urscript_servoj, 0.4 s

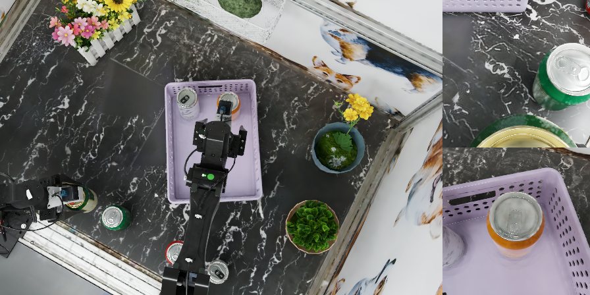R joints 16 103 83 -24 0 0, 482 -154 163, 66 21 -72, 31 -95 0, 88. L joints -57 48 39 -36 -1 0, 145 83 158, 39 -58 -71, -83 -55 0, 66. Camera 216 -291 1483, 16 9 -98, 47 -88 0
servoj([0.2838, 1.8019, 1.4426, -0.4261, -0.0081, 0.0082]) # right
rq_move(12) # right
servoj([-0.9916, 0.8420, 0.6814, -0.6326, -0.0100, 0.0060]) # left
rq_move(74) # left

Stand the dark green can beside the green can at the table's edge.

servoj([0.2883, 1.9993, 1.5362, -0.3215, 0.0035, 0.0156]) # right
rq_move(10) # right
servoj([-0.9923, 0.8416, 0.4893, -0.4533, -0.0095, 0.0076]) # left
rq_move(185) # left
